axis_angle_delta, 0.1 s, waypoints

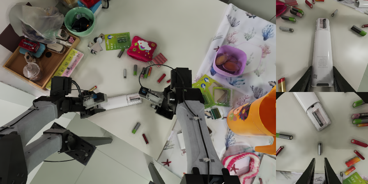R 310 -17 55, -4 28 -96, 99 12 -1, 24. L 200 199 13, 46 -56 -69, -76 -65 2, 48. Camera 155 -8 758, 22 13 -97, 49 -87 0

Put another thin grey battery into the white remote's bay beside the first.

right position: 0.0 0.0 -3.4; rotation: -0.86 0.49 0.16 1.2; gripper: 2.4
left position: 0.0 0.0 0.0; rotation: 0.19 0.63 0.76 0.6; gripper: 0.4
